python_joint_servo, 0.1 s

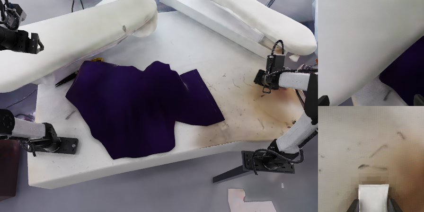R joints 1 104 51 -4 14 19, 405 -491 25, 52 -24 -82, -38 -92 3, 32. L joints 12 77 99 -83 5 12, 281 500 320, 48 0 -88, -2 -100 -2, 94. Camera -187 -3 899, 42 2 -91, 8 -100 1
right.servo_j([0.024, 1.821, 0.886, -0.077, 0.252, 0.335])
right.gripper.move(0.032)
left.servo_j([0.207, 1.352, 1.722, -1.449, 0.096, 0.210])
left.gripper.move(0.094)

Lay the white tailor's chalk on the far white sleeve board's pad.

right.servo_j([0.023, 1.782, 0.917, -0.106, 0.246, 0.338])
right.gripper.move(0.025)
